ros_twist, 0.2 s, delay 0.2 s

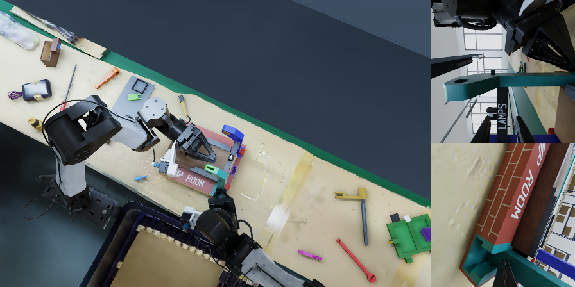R 196 27 45, 66 45 -61, 46 40 79, 0. L 256 84 141, -19 -98 1, -2 0 -100, 30. Camera 64 -26 1053, 24 12 -96, 45 -89 0

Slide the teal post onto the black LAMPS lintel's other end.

right_twist: {linear: {x: -0.045, y: 0.006, z: -0.011}, angular: {x: 0.00, y: 0.05, z: 0.06}}
right_gripper: {position: 0.000}
left_twist: {linear: {x: 0.011, y: 0.010, z: -0.002}, angular: {x: 0.09, y: 0.33, z: 0.10}}
left_gripper: {position: 0.031}
